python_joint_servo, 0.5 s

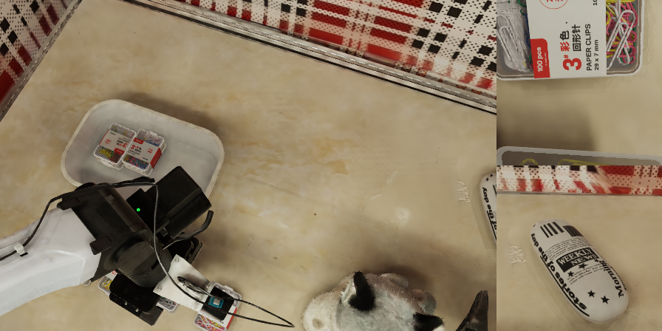R joints 3 90 15 63 4 -2, 378 -303 110, 98 -4 -22, -3 -100 5, 90. L joints -27 96 65 -55 7 71, 261 149 67, -1 -14 -99, -99 15 -1, 69. Camera 169 -13 787, 38 16 -91, 36 -93 -1
right.servo_j([0.044, 1.568, 0.266, 1.093, 0.074, -0.026])
right.gripper.move(0.090)
left.servo_j([-0.473, 1.682, 1.136, -0.967, 0.119, 1.242])
left.gripper.move(0.069)

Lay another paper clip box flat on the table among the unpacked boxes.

left.servo_j([-0.483, 1.769, 1.023, -0.781, 0.123, 1.211])
left.gripper.move(0.050)
